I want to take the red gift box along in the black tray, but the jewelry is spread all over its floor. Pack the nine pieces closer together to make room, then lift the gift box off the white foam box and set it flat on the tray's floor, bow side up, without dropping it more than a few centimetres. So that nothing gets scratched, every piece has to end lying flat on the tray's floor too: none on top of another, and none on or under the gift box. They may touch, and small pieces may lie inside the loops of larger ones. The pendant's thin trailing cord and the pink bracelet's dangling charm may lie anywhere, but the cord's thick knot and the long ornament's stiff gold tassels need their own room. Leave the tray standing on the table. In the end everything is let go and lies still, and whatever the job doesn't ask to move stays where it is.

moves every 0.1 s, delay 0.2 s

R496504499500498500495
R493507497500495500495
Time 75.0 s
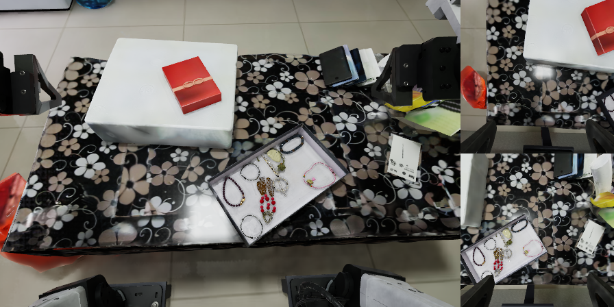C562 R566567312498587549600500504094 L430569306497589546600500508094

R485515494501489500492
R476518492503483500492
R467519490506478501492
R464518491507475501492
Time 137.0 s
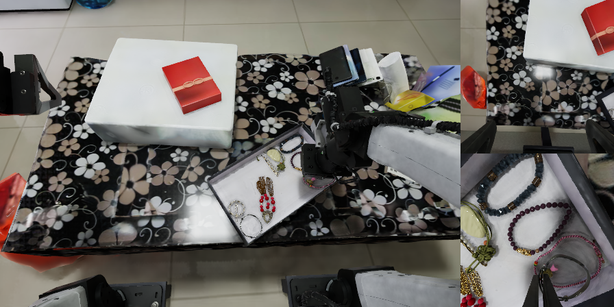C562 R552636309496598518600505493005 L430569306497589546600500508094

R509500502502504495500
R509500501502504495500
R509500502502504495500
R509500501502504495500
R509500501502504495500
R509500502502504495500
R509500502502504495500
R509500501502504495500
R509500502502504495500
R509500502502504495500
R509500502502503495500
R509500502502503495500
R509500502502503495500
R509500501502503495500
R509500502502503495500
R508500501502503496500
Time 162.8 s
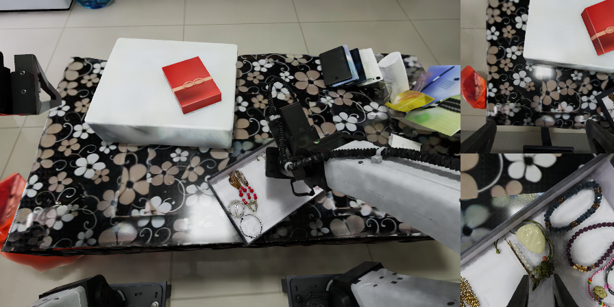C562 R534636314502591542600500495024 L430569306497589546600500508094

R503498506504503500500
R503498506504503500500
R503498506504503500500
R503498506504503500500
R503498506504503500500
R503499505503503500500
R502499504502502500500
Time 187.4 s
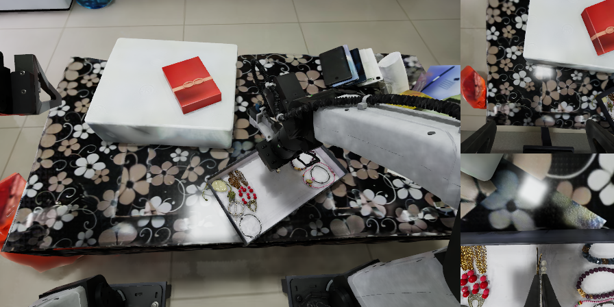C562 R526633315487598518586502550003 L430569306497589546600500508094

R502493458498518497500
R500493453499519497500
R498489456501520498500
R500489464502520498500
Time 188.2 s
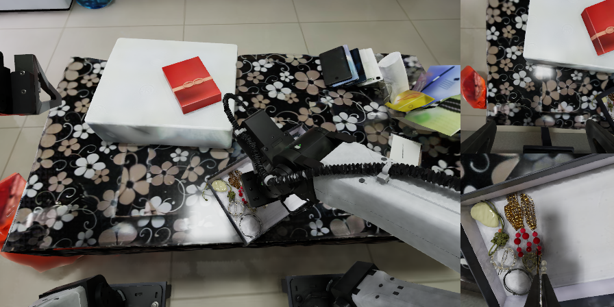C562 R518630293490598518595504530003 L430569306497589546600500508094

R507502494504508498500
R504497499505506499500
R502496503506504500500
R502497505506503500500
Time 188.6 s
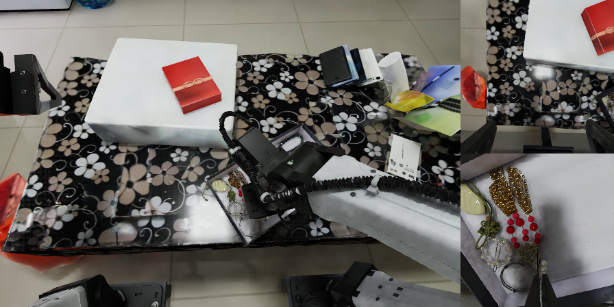C562 R520634287495599515597502522003 L430569306497589546600500508094

R502499505506502500500
R502501505506502500500
R502501505506502500500
R502498505505502500500
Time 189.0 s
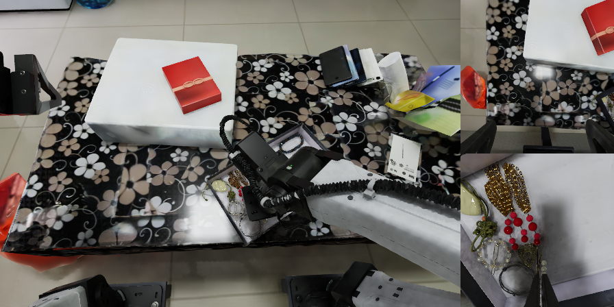C562 R520635287495599515598502521003 L430569306497589546600500508094

R501496506505502499500
R501494506505502499500
R502495505505502499500
R502495505504502499500
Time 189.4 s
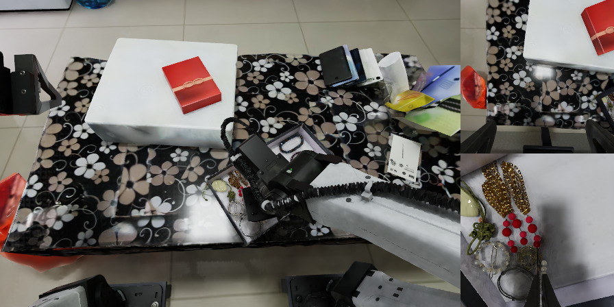C562 R520637287494598516598502520003 L430569306497589546600500508094

R503495504504501499500
R503495504504501498500
R503495504504501498500
R503495504504501498500
R503495504504501498500
R503495504504501498500
R502495503503501499500
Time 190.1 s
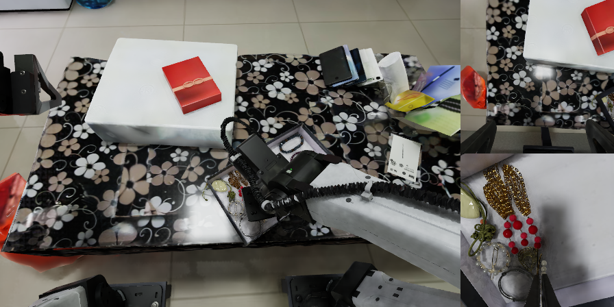C562 R519637288494598517598502520003 L430569306497589546600500508094

R502495502503501500500
R501495501
R500496501
R500496501
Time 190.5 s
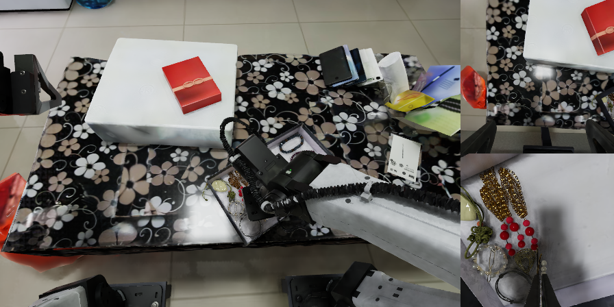C562 R520637288496598519598500520003 L430569306497589546600500508094

R500496501
R500496501
R500496501
R500496501
R500496500
R500497500
hold
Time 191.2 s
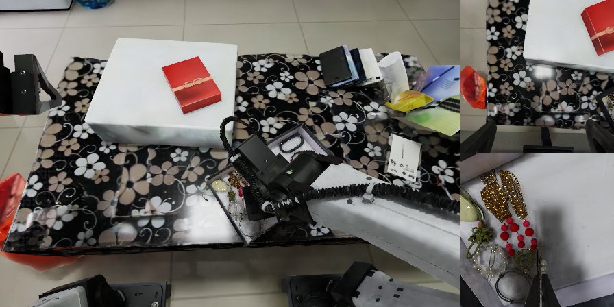C562 R520636288496598520598500520003 L430569306497589546600500508094

hold
hold
R505502493498501498500
R510504488496502496500
R509508489497502498500
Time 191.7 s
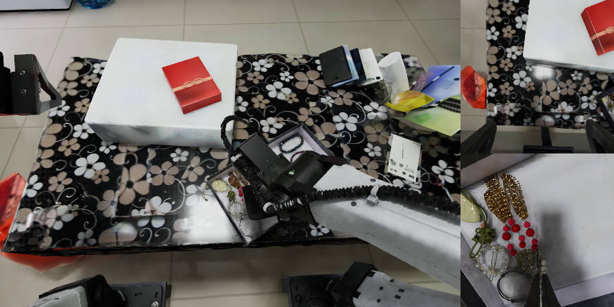C562 R520635289495598521598501519003 L430569306497589546600500508094

R506511491499502500500
R505515493499501499500
R501515497
R499514500500500500500
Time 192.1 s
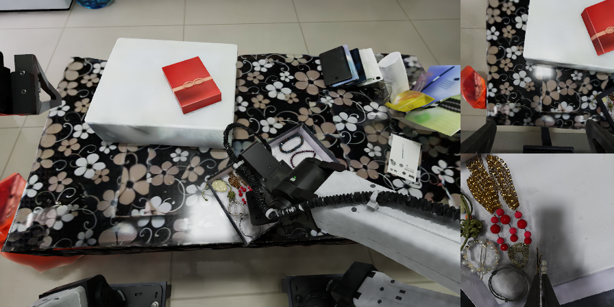C562 R522638286497598519598499518003 L430569306497589546600500508094

R499514500
R499514500
R500514500
R500511500
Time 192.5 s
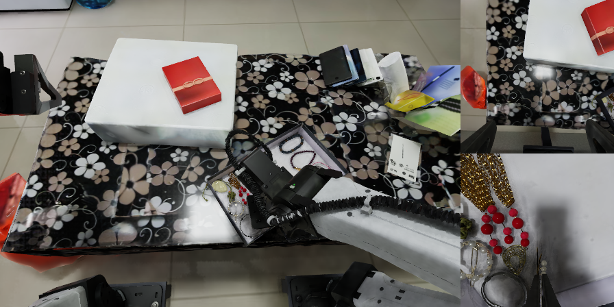C562 R523641285497598519598500518003 L430569306497589546600500508094

R500508500
R500506500
R498503502499499499500
R497500503501499501500
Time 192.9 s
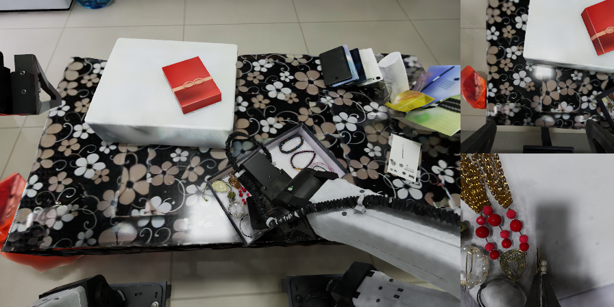C562 R523643285496598520598500517003 L430569306497589546600500508094

R497499503
R497500503
R497500503
R497500503
R497500503
R498500502
hold
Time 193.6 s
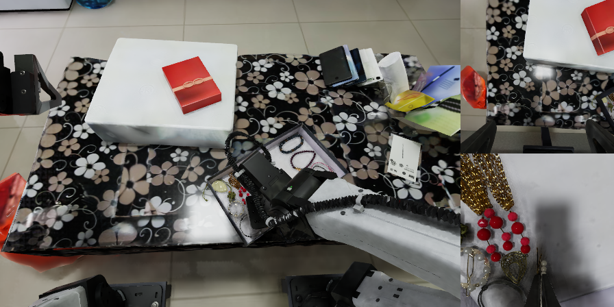C562 R522643286496598520598501517003 L430569306497589546600500508094

hold
hold
R500500500499500499514 L501503504501502500495
R500500500499499499508 L503505507501505500495
R500486500 L507512516503511500492
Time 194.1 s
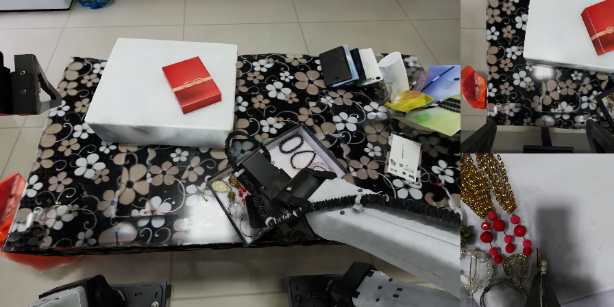C562 R522643286495598521598501517005 L430569306497589546600500508093

R497472499 L511517525505517500492
R497457500 L516521532507521499492
R497446500 L519520536509524499492
R500452497 L518516534509522499495
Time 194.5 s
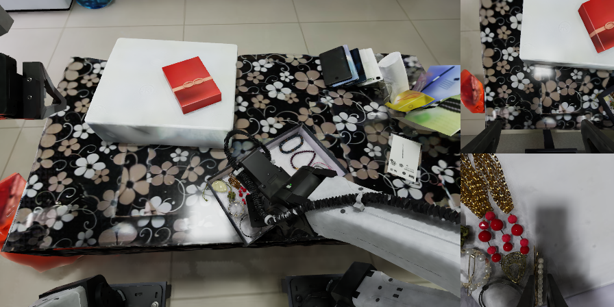C562 R522641287497598521598499517012 L431573309500589545600499501083

R504455496497499500500 L517515534509521499500
R507456498497498499500 L518514533509521499500
R505451502497498501500 L519516532509521498500
R503450511499497503500 L520517531508521498500
